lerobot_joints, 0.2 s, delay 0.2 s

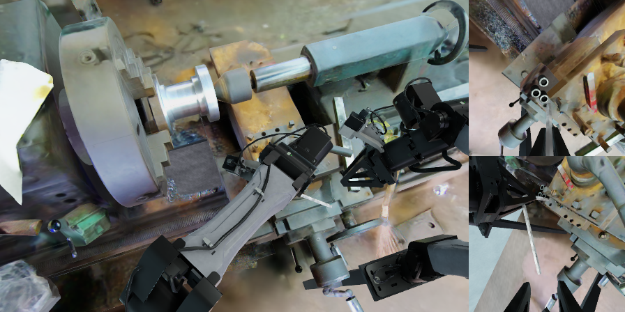R joints -5 75 55 -70 -44 -35, 213 -207 277, 5 70 -71, 51 -63 -59, 29. L joints -59 121 103 -61 -12 -109, 266 -57 218, 27 -4 -96, 75 -62 24, 7. Camera 67 93 893, 39 -12 -91, -30 -95 0
{"right_j1.pos": -5.2, "right_j2.pos": 75.5, "right_j3.pos": 55.3, "right_j4.pos": -70.3, "right_j5.pos": -43.9, "right_j6.pos": -35.2, "right_grip.pos": 32, "left_j1.pos": -58.9, "left_j2.pos": 120.6, "left_j3.pos": 102.9, "left_j4.pos": -61.5, "left_j5.pos": -11.7, "left_j6.pos": -109.4, "left_grip.pos": 8}

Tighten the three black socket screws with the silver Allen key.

{"right_j1.pos": -5.2, "right_j2.pos": 75.5, "right_j3.pos": 55.3, "right_j4.pos": -70.3, "right_j5.pos": -43.9, "right_j6.pos": -35.2, "right_grip.pos": 32, "left_j1.pos": -58.9, "left_j2.pos": 118.5, "left_j3.pos": 102.7, "left_j4.pos": -63.0, "left_j5.pos": -13.7, "left_j6.pos": -110.1, "left_grip.pos": 0}
